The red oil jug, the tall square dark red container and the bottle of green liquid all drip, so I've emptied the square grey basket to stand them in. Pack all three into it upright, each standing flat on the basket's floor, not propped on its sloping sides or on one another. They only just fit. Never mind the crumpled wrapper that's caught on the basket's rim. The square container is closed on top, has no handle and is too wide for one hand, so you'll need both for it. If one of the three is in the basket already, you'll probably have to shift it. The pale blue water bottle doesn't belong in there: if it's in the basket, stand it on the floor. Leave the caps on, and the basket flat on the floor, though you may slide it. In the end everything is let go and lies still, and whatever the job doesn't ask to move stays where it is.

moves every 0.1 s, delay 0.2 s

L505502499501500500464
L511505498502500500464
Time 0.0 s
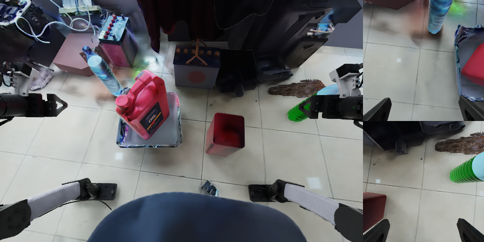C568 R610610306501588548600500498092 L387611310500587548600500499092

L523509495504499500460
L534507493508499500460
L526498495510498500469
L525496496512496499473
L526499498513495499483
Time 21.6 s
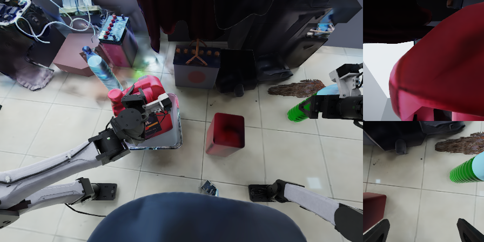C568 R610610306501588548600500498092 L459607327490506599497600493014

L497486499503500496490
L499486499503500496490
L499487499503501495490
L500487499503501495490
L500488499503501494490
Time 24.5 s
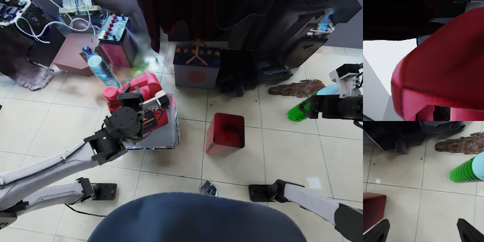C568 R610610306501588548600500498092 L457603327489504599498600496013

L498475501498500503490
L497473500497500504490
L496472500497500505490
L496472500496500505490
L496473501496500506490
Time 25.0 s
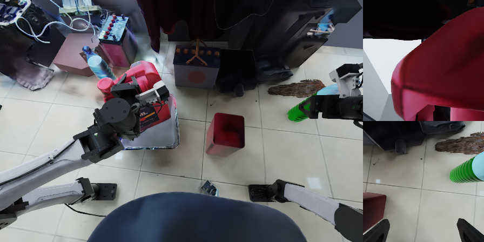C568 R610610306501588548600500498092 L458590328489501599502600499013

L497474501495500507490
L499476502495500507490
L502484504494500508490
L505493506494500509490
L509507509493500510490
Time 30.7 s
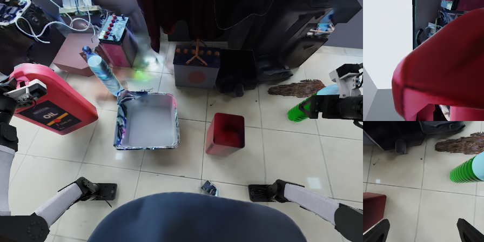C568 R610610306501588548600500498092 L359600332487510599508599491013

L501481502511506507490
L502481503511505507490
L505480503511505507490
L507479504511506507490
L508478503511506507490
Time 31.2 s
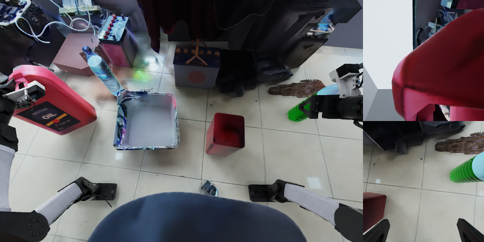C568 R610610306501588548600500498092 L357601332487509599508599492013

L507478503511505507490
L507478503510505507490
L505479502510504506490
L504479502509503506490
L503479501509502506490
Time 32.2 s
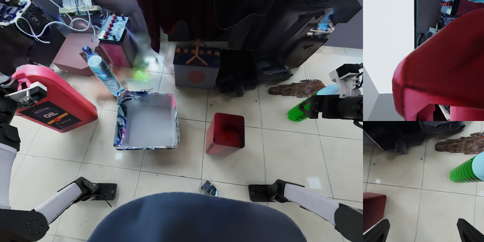C568 R610610306501588548600500498092 L359601333492507599507600494013

L499480499509500506490
L499482499509500506490
L499486498509500507490
L498489498509500507490
L498492498509500507490
L499492498509500508490
L499492498510500508490
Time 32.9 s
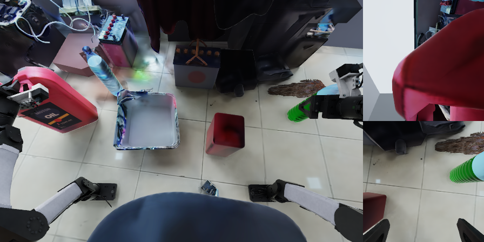C568 R610610306501588548600500498092 L359604333492506599507600494013

L500491499510500508490
L500492500509500507490
L499496500507500506490
L498502500503500504490
L498507500501500502490
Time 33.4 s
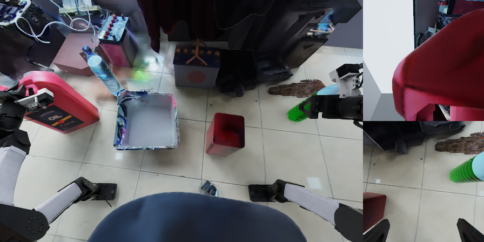C568 R610610306501588548600500498092 L359608332492504600505600496013

L498511501499500501490
L498514501498499500490
L497517501496499499490
L497520501495499498490
L497523501494499497490
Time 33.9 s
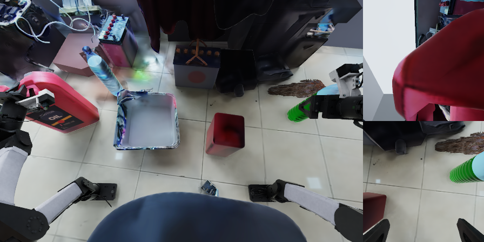C568 R610610306501588548600500498092 L359608332493503600504600498013

L497523501494499497490
L497525501493499497490
L496528501492499496490
L496528501492499496490
L496528501492499496490
L496528501492499496490
L496527501493498496490
L495527501493498496490
L495526501493498496490
L495526501493498495490
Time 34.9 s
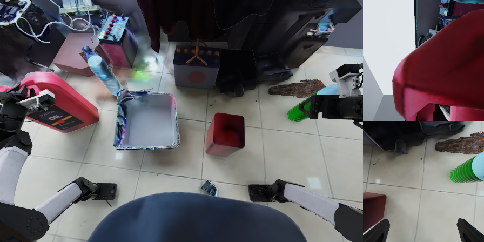C568 R610610306501588548600500498092 L360608332494503600503600498013

L495525500492498495490
L496524500492498495490
L496524500492498494490
L496523500492498494490
R498502503500498501465 L496521500493498495505
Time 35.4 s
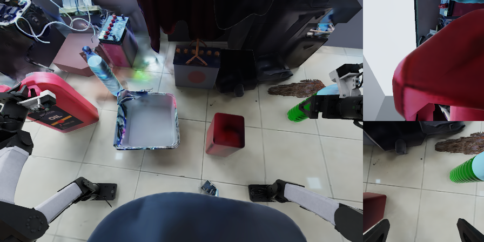C568 R610610306501588548600500498092 L360608332495502600502600498013

R497504506500496502465 L497519500494498495500
R492510513501492504460 L498515500495499496514
R487516521502487505461 L498510500497499497511
R482524527503482507460 L499505500498500498522
R479527532505478509472 L501499499500500500515
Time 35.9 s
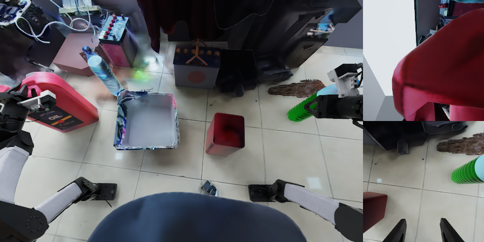C568 R609612307498588548600502501038 L360609332495502600502600498021

R476530531507476510488 L502497498500501500513
R473530529510474510500 L505498497500502500506
R473531523512474511500 L506498492
R473530520514474511500 L508499486
R473530516516475511500 L510499476499503499500
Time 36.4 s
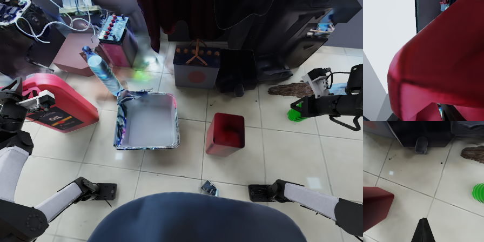C568 R601625315477586546596513524000 L358608332493501600501600499043

R473529512517475511500 L513499469499504499500
R472527508519476511500 L516497467498506499500
R471524506520476510500 L519497468498507499500
R470521502522476510500 L520501476498508498500
R469518500523477510500 L520505482497508497500
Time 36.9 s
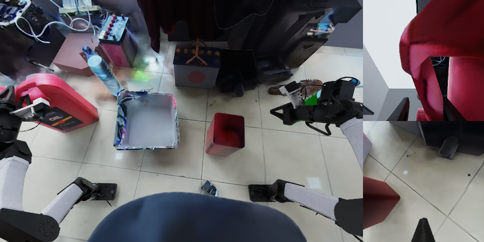C568 R593641317455578544585522547000 L356608323488500599500600501044

R468516497524477511500 L518506490497508497500
R467515495524477511500 L517504495497508497500
R467514492525477511500 L517503497497508498500
R466515488524477511500 L516502498498507498500
R465516485523477511500 L515501498498506498500
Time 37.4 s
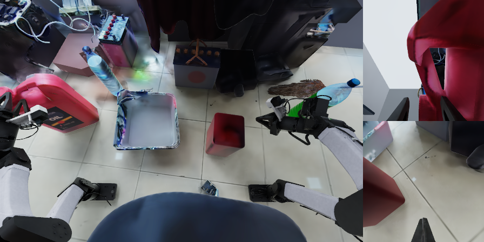C568 R583656313435562543567521571000 L357608317489499599500600501044

R468514484520479510500 L515501498498506498500
R473510486518482509500 L513500498498505498500
R481502491515487507500 L509501499499504499500
R483501491513489507500 L505501501
R484502490510490507500 L502500501
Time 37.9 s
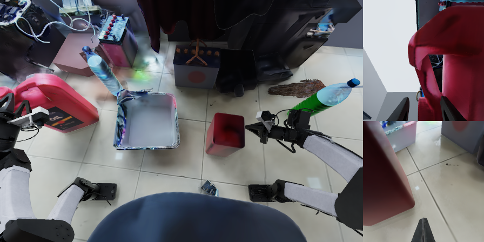C568 R574664307421548539549511586000 L359608316492501600502600499044

R484504487508490507500
R485504487506491506500
R486502488506492506500
R488501489505493505500
R488502489504493506500
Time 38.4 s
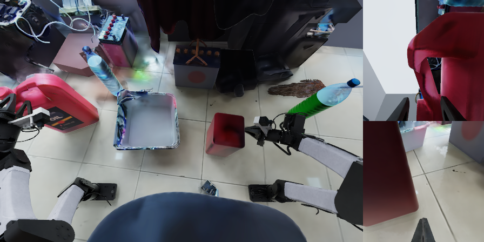C568 R571667305417542537543504590000 L360608316494502600502600499044

R488502488504493506500
R488503487504493506500
R489501488503494505500
R491499491502495505500
R492498492502495505500
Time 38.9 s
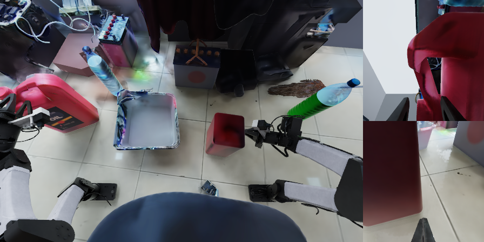C568 R569668303415539536539501592000 L360608316494502600502600499044

R492499492501495504500
R492499491500496504500
R493499492500496504500
R494499493499497504500
R496499495500498503500
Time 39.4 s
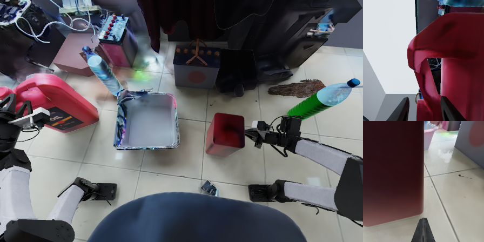C568 R568668303414538535538500593000 L360608316494502600502600499044

R497500497
R499500498
hold
hold
hold
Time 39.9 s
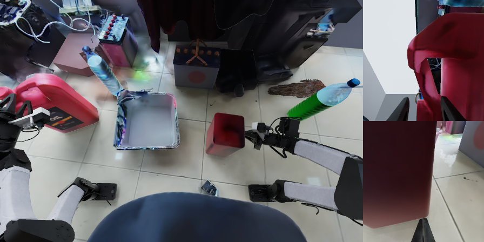C568 R567668301412534533535501594000 L360608316494502600502600499044

hold
R498500501
R496500501
R490500501499499500500
R486500501
R483499503
R482500505498501500500
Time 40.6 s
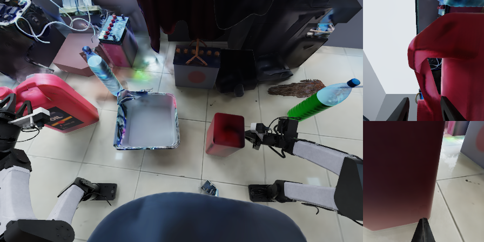C568 R564668301411533531533500595000 L360608316494501600502600499044

R483498509
R483497512500502499500
R480497510499501500500
R479498509
R479499508498501501500
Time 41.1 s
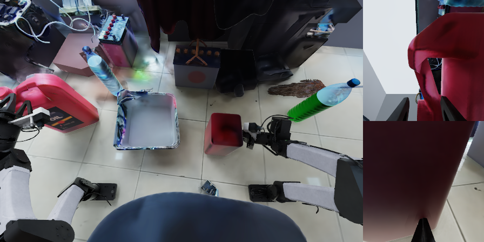C568 R557668301410533528530500595000 L360608316494501600502600499044

R479499507
R479500507498501501500
R478500506
R477500505
R477499505
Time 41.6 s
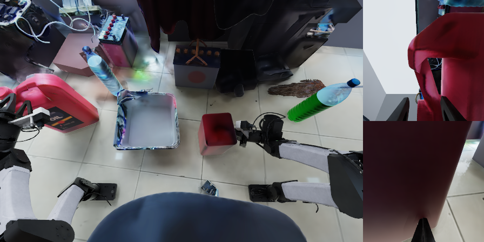C568 R549668302409532525527501596000 L360608316494501600502600499044

R477499504498502500500
R478499504
R479499504
R479498505499502500500
R484497507
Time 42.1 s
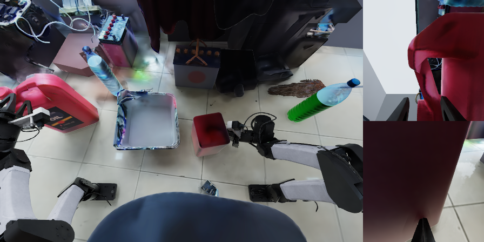C568 R540668302409533524526502597000 L360608316494501600502600499044

R488496509
R497495514501504500500
R503495518501505500500
R504494518502505500500
R507494521502506499500
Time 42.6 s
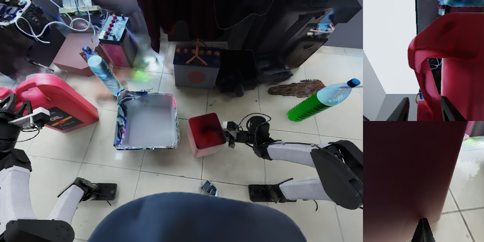C568 R537670301409534523526504597000 L360608316494501600502600499044

R508495520502506499500
R511495521502507499500
R511497520502506499500
R510497519502506498500
R510497518502505498500
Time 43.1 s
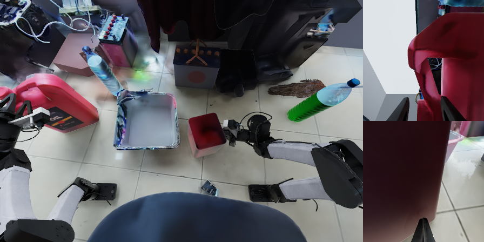C568 R538669304409534525528504596000 L360608316494501600502600499044

R510496518502505498500
R509496517502505499500
R506496515502504499500
R505496513502503499500
R504496513502503499500
